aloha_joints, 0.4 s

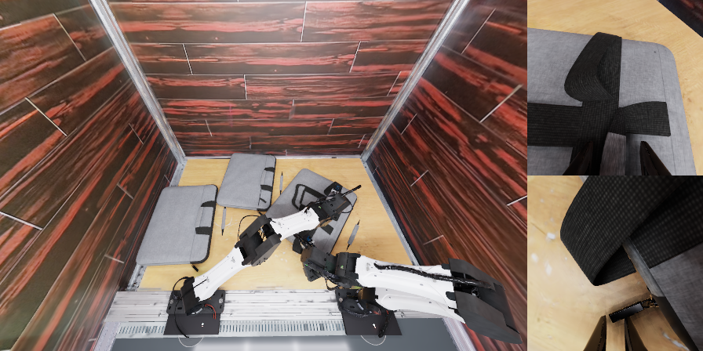R joints 65 68 25 -26 8 44, 112 -115 20, 26 24 -94, 36 -92 -14, 18. L joints -62 149 128 -23 -18 -23, 359 -255 70, 60 -46 -66, -55 -83 8, 40. Camera -46 59 801, 63 0 -78, -1 -100 -1
[-1.085, 2.597, 2.241, -0.395, -0.316, -0.393, 0.42, 1.136, 1.195, 0.429, -0.462, 0.140, 0.761, 0.19]

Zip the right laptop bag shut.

[-1.079, 2.582, 2.282, -0.444, -0.314, -0.398, 0.44, 1.137, 1.170, 0.462, -0.601, 0.219, 0.769, 0.23]
